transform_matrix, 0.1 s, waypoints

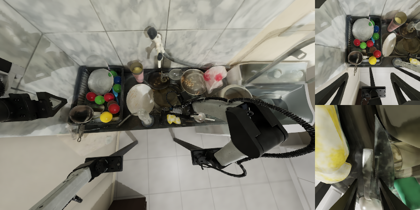R 275 -218 -4, -5 -10 -99, 96 -28 -2, 43. L 281 355 380, 46 -1 -89, 0 -100 1, 94. Camera 172 10 666, 27 -5 -96, -6 -100 3
right matrix: 0.276 0.960 -0.052 0.275 0.955 -0.280 -0.097 -0.218 -0.108 -0.023 -0.994 -0.004; gripper: 0.043
left matrix: 0.885 -0.003 0.465 0.281 0.002 -1.000 -0.009 0.355 0.465 0.009 -0.885 0.380; gripper: 0.094

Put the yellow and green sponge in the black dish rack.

right matrix: 0.287 0.956 -0.059 0.276 0.942 -0.293 -0.163 -0.226 -0.173 -0.009 -0.985 0.000; gripper: 0.044
left matrix: 0.885 -0.003 0.465 0.281 0.002 -1.000 -0.010 0.355 0.465 0.010 -0.885 0.380
